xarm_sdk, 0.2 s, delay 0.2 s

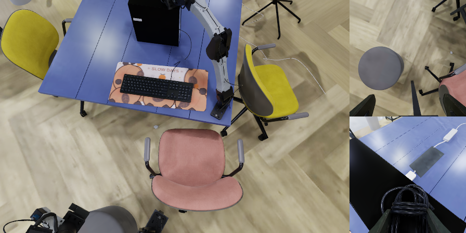R 521 -652 311, 72 -37 -59, -46 -89 1, 46. L 279 443 296, 46 0 -89, -2 -100 -1, 92. Camera 9 154 1074, 18 -30 -94, -86 -51 0
right.set_servo_cartesian([520.6, -652.4, 311.1, 179.1, -53.8, -26.4])
right.set_gripper_position(424)
left.set_servo_cartesian([279.0, 442.5, 295.8, -179.4, -27.6, -1.5])
left.set_gripper_position(850)

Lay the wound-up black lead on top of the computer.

right.set_servo_cartesian([520.4, -645.7, 312.7, 180.1, -53.5, -25.5])
right.set_gripper_position(85)
left.set_servo_cartesian([279.1, 442.5, 295.9, -179.4, -27.6, -1.5])
